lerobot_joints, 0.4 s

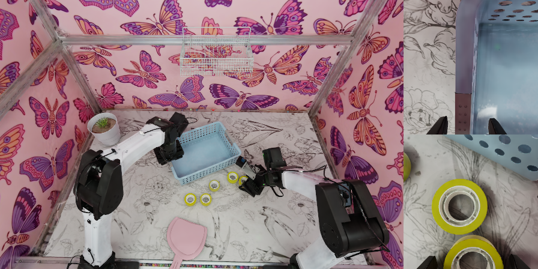R joints 10 97 46 -15 -23 -41, 329 -178 19, 29 46 -84, 83 -56 -2, 66. L joints -27 119 99 -64 -10 -53, 392 136 80, 17 10 -98, 45 -89 -1, 40. Camera -52 -13 815, 62 2 -79, 2 -100 -1
{"right_j1.pos": 9.5, "right_j2.pos": 97.4, "right_j3.pos": 46.0, "right_j4.pos": -15.1, "right_j5.pos": -23.4, "right_j6.pos": -41.1, "right_grip.pos": 72, "left_j1.pos": -27.1, "left_j2.pos": 119.4, "left_j3.pos": 99.3, "left_j4.pos": -63.7, "left_j5.pos": -9.8, "left_j6.pos": -53.4, "left_grip.pos": 44}

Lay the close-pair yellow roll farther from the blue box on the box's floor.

{"right_j1.pos": 9.5, "right_j2.pos": 97.2, "right_j3.pos": 46.0, "right_j4.pos": -15.1, "right_j5.pos": -23.4, "right_j6.pos": -41.1, "right_grip.pos": 33, "left_j1.pos": -27.2, "left_j2.pos": 119.0, "left_j3.pos": 98.8, "left_j4.pos": -63.3, "left_j5.pos": -10.0, "left_j6.pos": -53.5, "left_grip.pos": 0}
